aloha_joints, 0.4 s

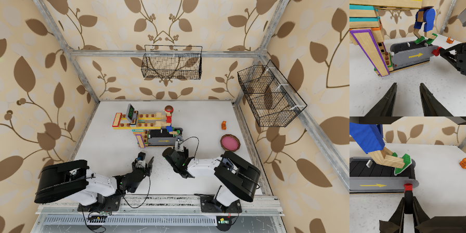R joints 57 89 33 10 47 35, 288 -97 90, 87 -2 -49, 0 -100 3, 16. L joints -72 86 11 51 -50 -19, 214 73 97, 91 -31 -28, -32 -95 -1, 48. Camera -112 -76 867, 63 1 -78, 1 -100 0
[-1.254, 1.508, 0.185, 0.888, -0.867, -0.339, 0.51, 0.987, 1.551, 0.576, 0.178, 0.829, 0.606, 0.17]

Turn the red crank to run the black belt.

[-1.254, 1.508, 0.185, 0.888, -0.867, -0.339, 0.51, 0.897, 1.502, 0.438, 0.269, 0.733, 0.519, 0.00]
